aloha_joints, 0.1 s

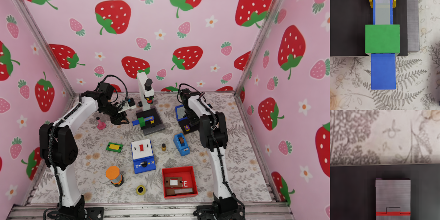R joints 13 139 118 -66 20 82, 482 -256 27, 12 -32 -94, -94 -34 -1, 41. L joints -13 116 102 -58 25 54, 426 137 140, 18 -47 -86, -94 -34 -1, 50. Camera -141 -67 884, 64 -1 -77, -2 -100 -1
[-0.225, 2.020, 1.775, -1.018, 0.431, 0.937, 0.53, 0.225, 2.427, 2.066, -1.158, 0.344, 1.426, 0.44]

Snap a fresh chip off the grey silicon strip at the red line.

[-0.225, 2.020, 1.775, -1.018, 0.431, 0.937, 0.53, 0.222, 2.428, 2.044, -1.138, 0.343, 1.418, 0.43]
